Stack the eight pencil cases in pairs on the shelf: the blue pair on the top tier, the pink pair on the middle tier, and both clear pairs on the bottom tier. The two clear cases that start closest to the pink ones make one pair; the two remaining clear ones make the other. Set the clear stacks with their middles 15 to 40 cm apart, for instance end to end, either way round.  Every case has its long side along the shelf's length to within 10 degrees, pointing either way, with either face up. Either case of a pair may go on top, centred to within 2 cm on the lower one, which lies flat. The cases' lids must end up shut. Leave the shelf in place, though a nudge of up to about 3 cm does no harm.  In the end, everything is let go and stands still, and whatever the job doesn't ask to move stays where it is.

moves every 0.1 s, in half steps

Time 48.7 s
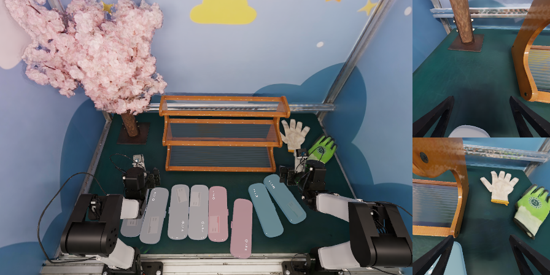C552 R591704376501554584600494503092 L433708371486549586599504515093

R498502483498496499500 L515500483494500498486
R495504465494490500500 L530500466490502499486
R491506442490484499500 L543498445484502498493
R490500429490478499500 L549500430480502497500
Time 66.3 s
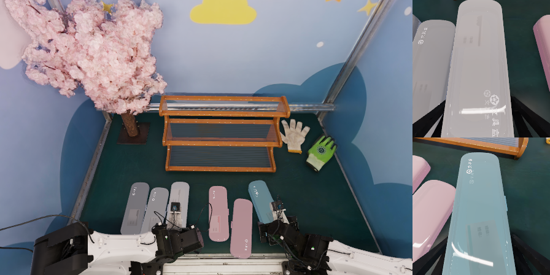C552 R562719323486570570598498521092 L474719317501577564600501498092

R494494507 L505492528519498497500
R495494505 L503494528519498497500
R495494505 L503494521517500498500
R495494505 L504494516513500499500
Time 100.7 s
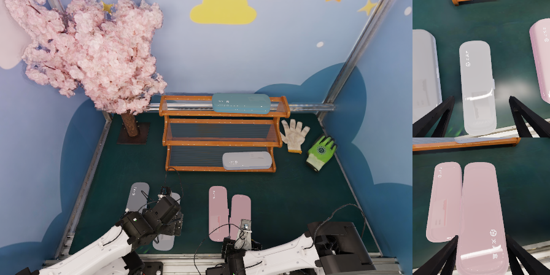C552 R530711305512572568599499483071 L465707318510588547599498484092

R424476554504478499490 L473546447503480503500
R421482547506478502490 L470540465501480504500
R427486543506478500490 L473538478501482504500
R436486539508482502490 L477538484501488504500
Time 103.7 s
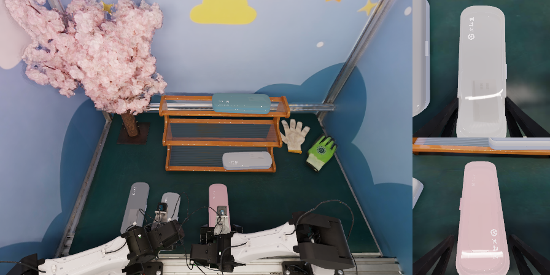C552 R513714316502571571600498499091 L462718311505587549600499492071

L498500501500498500460
R499496502 L498500499500498500460
R501496502 L498500499500500500460
R501496502
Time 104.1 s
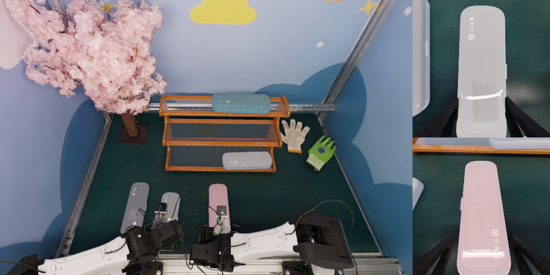C552 R513714316502571570600499499092 L462718311505587549600499493071

R502496501
R501500502506500500500 L496486499
R501502504512500501500 L496472499
R502514507519500499500 L492448506
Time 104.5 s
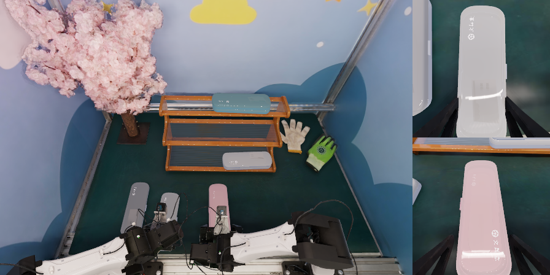C552 R513715317502570571600499499092 L461717311505587549600499493071

R504520509525500500500 L493426513
R500516508524500502500 L470438529
R497508505519500505500 L447464536497504503490
R491498504516500508500 L442488532494508507490
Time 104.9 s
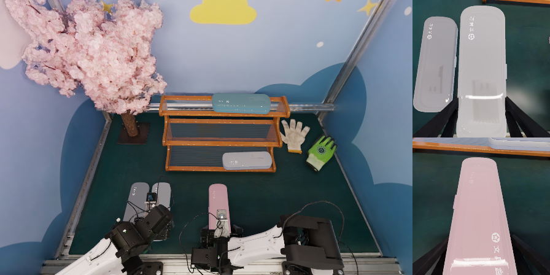C552 R514719317503565576600496499092 L454708317501585552600497504071

R493494502513502507500 L447498521494518507490
R498494501511502505500 L448502515495524505490
R498492499509502504500 L443502518498524499490
R498492499508500502500 L472500513498526499490
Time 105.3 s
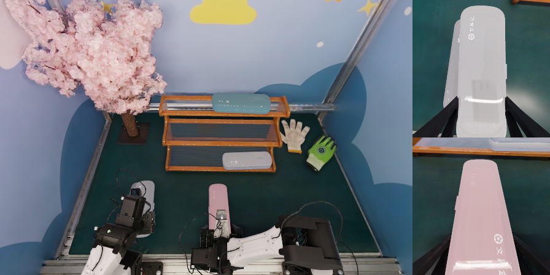C552 R513719318502564577600498499092 L439709319494587548599502510071

R500492500508500502500 L486500515501532498490
R500492500508500502500 L491498518503532497490
R500492500508500502500 L474498520505520495490
R500492500508500502500 L478496519507518496490
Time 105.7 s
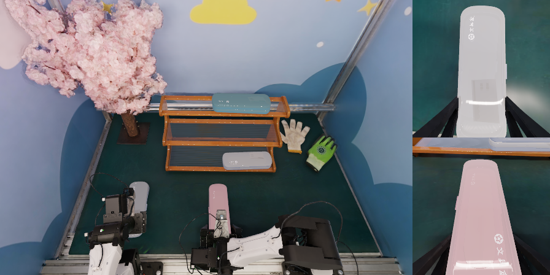C552 R513719318502564577600498499092 L432710320494589546600503507071

R501492498506500502500 L491494520507522496490
R501494498 L498498522509520496490
R500494500 L503500521509518496490
R500494500 L505502522510514494490
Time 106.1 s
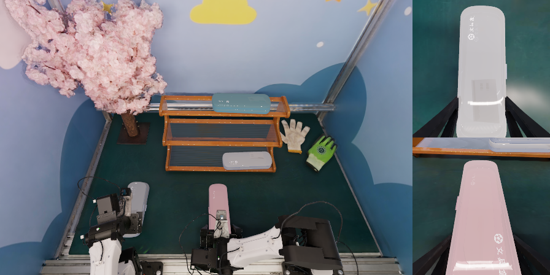C552 R513719318502563577600498499092 L430711320496589545600503503071

R500494500 L503502521510512494490
R500494500 L505504522510510494490
R500494500 L508510517507510496490
R500494500 L509508513507508496490
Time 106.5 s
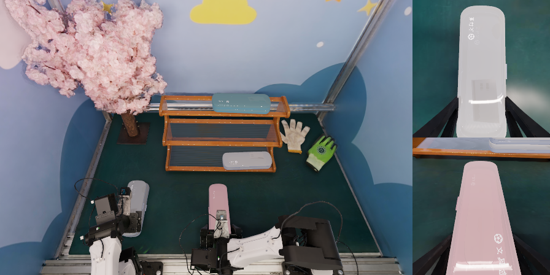C552 R513719318502563578600498499092 L429712322497588548600503501071

R501496498 L510506509505508495490
L511504505503506495490
L512502503502506494490
L512502503502506494490
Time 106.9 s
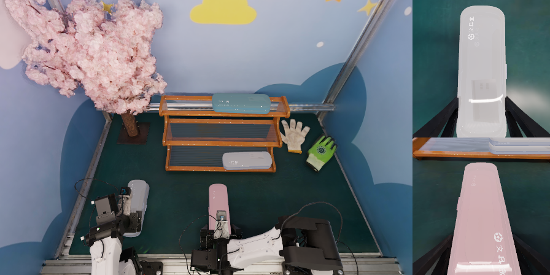C552 R513718318501562579600499499092 L429712323497587549600504501071

L512502503502506494490
L512502503502506494490
L512502503502506494490
L512502501502506494490
L510502501502506494490
L508502500501504496490
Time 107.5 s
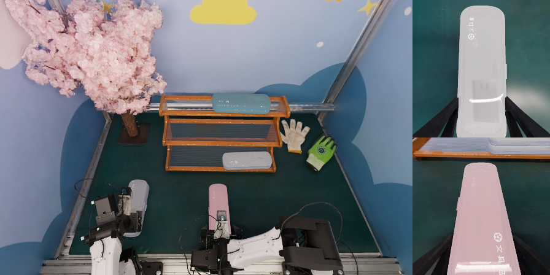C552 R513718318501562579600499499092 L429712323498587549600503499071

L508502500
L508502500
L506502502
L504502501
L504502499
L506502500
L506502500
L506502502
L506502500
L506502500
L506502502
L504502501
R500498500500500500460 L504502501501502496523
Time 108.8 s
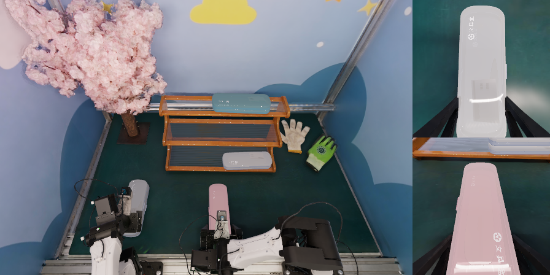C552 R513718318502562579600499499083 L429712323498587549600503499071

R500498500500500500460 L504502501501502496523
R499498502500500500460 L508500500501502496521
R498500499499500502460 L505496503
R498500499499500502460 L505496503
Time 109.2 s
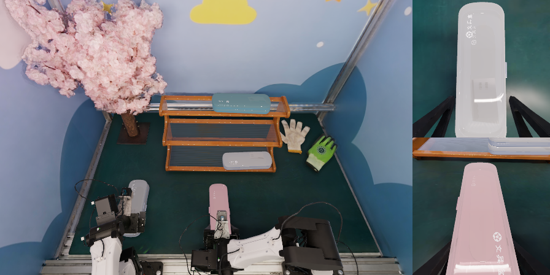C552 R513718318502562579600498499071 L430713322499587548600502499092

R498500499499500502460 L503496503
L503494503
L503494505
R498484501 L504504501
R498468501 L502514499
R504442507502494501490 L501522498
R509420513501488502490 L499522504507502498500
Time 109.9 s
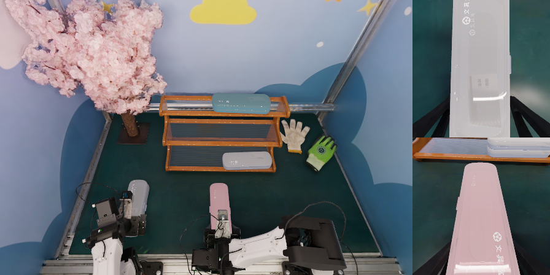C552 R514715318501562579600499500071 L430717320499589546600501500092

R521416528502474501490 L499508510508504500500
R537426539503460497490 L500496515508504500500
R543440549504452493490 L500488516508504500500
R529442547505444495490 L503490513508502500500
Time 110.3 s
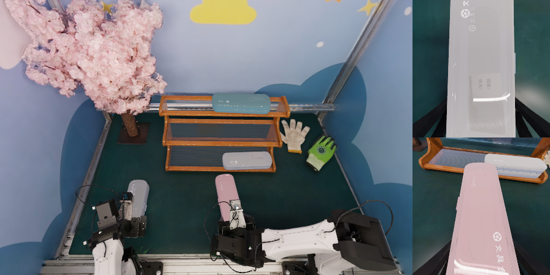C552 R525705323491561578599496515071 L429719320499588547600501499092

R509438544506438500490 L503490513507502498500
R503436542506434502490 L501490511507502498500
R500432539506430502490 L501492511507502498500
R500430537508428502490 L501492511506502500500
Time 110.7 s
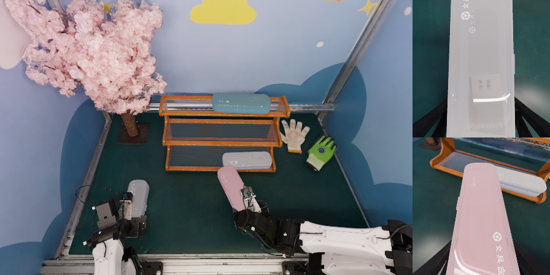C552 R534698331475562574593494537071 L429719321499588548600501499092

R499430535510424503490 L502492509
R500432531510422503490 L502492509
R498430531510420503490 L502492509
R497430526510416503490 L502492509
